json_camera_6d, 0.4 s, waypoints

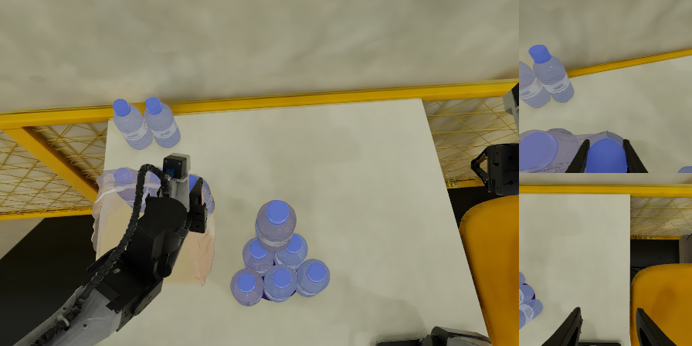R 351 -13 564, -3 -8 100, 100 -7 3, 51. L -128 18 704, 15 -63 76, 98 16 -7, 30. Camera 821, 0 -39 -92
{"right": {"position": [0.351, -0.013, 0.564], "rotation": [-0.068, -0.994, -0.081, 0.997, -0.070, 0.026], "gripper": 0.051}, "left": {"position": [-0.128, 0.018, 0.704], "rotation": [0.081, -0.763, -0.642, 0.985, 0.160, -0.066], "gripper": 0.030}}

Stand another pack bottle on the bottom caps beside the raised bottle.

{"right": {"position": [0.351, -0.013, 0.564], "rotation": [-0.067, -0.994, -0.081, 0.997, -0.069, 0.025], "gripper": 0.052}, "left": {"position": [-0.141, 0.074, 0.599], "rotation": [0.050, -0.744, -0.666, 0.984, 0.149, -0.094], "gripper": 0.000}}
